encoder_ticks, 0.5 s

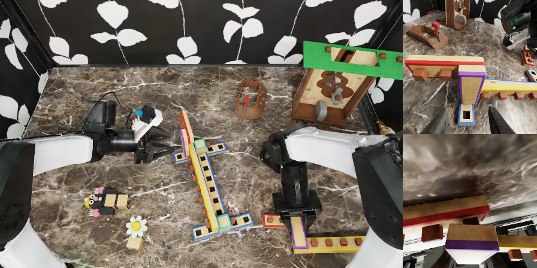R joints 24 108 60 -79 -4 28, 142 -225 43, -60 -18 -78, -1 -97 23, 31. L joints -8 106 52 4 61 37, 356 102 97, 18 -91 -37, -96 -25 15, 48. Camera 1 5 712, 53 1 -85, 0 -100 -1
2325,3280,2725,1148,1997,2362,31,1954,3252,2634,2095,2744,2473,48

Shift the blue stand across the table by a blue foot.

2329,3294,2716,1143,2013,2365,0,1954,3252,2634,2095,2744,2473,49
